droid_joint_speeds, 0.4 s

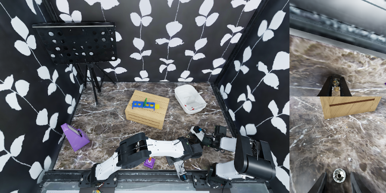R joints -18 82 17 -3 -55 -64, 235 -231 21, 44 71 -54, 84 -54 -1, 42. L joints -79 129 99 -62 -9 82, 106 -103 17, 13 6 -99, -33 95 2, 12. Camera -120 63 871, 63 0 -78, 1 -100 1

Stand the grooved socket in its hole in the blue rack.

[0.00, 0.00, 0.00, 0.00, 0.00, 0.00, 0.55, 0.18, -0.68, -0.48, 0.07, 0.02, -0.43, 0.94]
